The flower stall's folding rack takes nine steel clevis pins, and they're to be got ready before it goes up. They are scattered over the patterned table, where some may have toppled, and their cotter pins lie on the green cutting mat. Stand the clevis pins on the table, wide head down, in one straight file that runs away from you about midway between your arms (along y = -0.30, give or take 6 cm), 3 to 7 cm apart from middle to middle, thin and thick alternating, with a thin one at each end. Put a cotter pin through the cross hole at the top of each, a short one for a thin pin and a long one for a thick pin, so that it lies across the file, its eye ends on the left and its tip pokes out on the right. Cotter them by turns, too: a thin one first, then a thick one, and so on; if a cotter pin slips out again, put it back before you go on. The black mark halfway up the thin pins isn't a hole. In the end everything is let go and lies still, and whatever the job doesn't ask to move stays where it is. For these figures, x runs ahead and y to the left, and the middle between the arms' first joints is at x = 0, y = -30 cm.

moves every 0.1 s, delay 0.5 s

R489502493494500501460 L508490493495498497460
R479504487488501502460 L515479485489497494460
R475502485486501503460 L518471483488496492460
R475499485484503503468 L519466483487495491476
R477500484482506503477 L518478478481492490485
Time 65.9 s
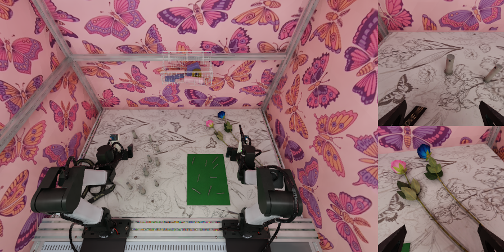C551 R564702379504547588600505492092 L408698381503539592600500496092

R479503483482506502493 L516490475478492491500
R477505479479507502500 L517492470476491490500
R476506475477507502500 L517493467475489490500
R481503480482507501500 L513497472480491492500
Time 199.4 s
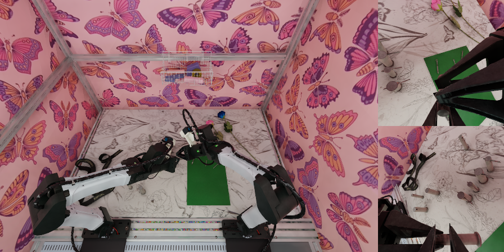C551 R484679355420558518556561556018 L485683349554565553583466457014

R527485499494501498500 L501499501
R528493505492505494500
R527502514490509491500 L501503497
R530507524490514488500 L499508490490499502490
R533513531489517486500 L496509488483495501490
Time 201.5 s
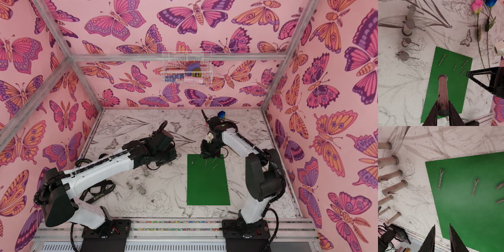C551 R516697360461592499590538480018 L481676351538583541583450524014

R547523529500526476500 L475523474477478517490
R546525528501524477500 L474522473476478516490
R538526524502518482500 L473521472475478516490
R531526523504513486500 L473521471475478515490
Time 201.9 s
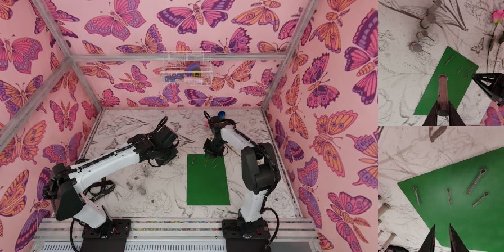C551 R524704364477597497589520460018 L479677351526589536577458548014

R525517522506509489500 L473521471474477513490
R522512519506507490500 L473522469473477512490
R522509515505506491500 L473524471473476510490
R522508514504506491500 L474526471473476509490
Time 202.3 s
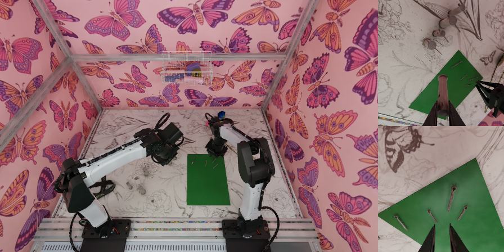C551 R531711366491599493583504444018 L478678350515595529566469568014

R522508513503505491500 L478538474476483509490
R522507513503505491500 L481548478479489509490
R520506512503504492500 L484550479482495509490
R515502510503503493500 L485554483483497509490
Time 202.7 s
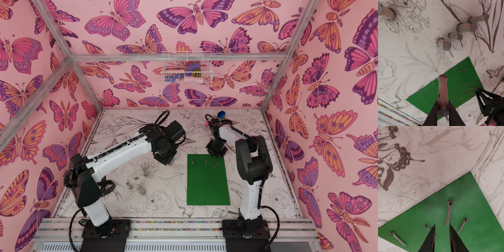C551 R532714369492600496581504441018 L475679349509598519549479584014

R509499507503502495500 L488550487485499508490
R504498505502501497500 L488545488486500507490
R501498504 L487540487486501508490
R500498502 L486535486486501508490
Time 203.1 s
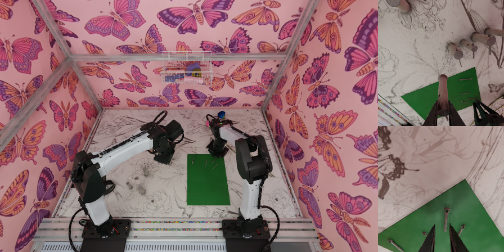C551 R535716370496600496579501439018 L473687350506599512536487592014

R499498501 L486533484486502508490
L485531482486503508490
L485528481485503508490
L484526480485503509490
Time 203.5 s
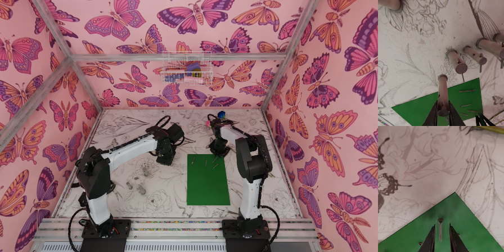C551 R538716371500600498578499437018 L473696354507599512533487593014

L483525479484503509490
L485522481485503509490
L486519482486503508490
L487517480486503508490
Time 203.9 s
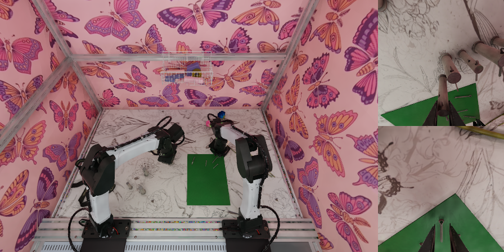C551 R538716372501600499578499437018 L474699358508599513533485593014

L486516477486503508490
L486516475486503508490
L486516475486503508490
L485516475486502508490
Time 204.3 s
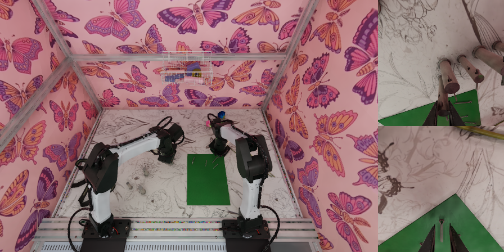C551 R538716372501600499578499437018 L473702360506599512533487594014

L485516475486502508490
L485514475486502508490
L486510477488502507490
L487505481491501506490
L489501486494500505490
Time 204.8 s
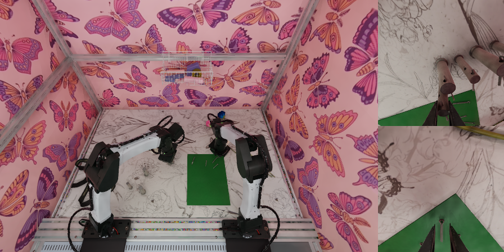C551 R538716372500600499578499437018 L474702360506599511534487593014

L492501490496500504490
L494500493497500502490
L497500496
L499500498
